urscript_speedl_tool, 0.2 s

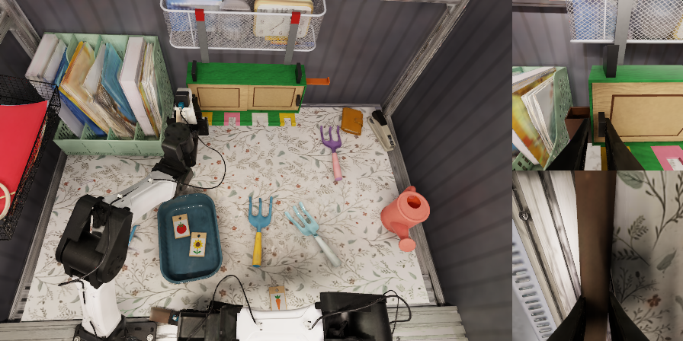R -66 894 9, -24 97 5, 16 -1 99, 25. L -144 664 555, -1 0 100, 100 -1 1, 22. Camera 908, 5 89 46, 100 -5 0

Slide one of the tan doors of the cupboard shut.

speedl(in_tool([0.000, 0.000, 0.000, 0.00, 0.00, 0.00]), a=5) # right
rq_move(255) # right
speedl(in_tool([0.004, -0.009, 0.004, -0.01, 0.00, -0.01]), a=5) # left
rq_move(196) # left
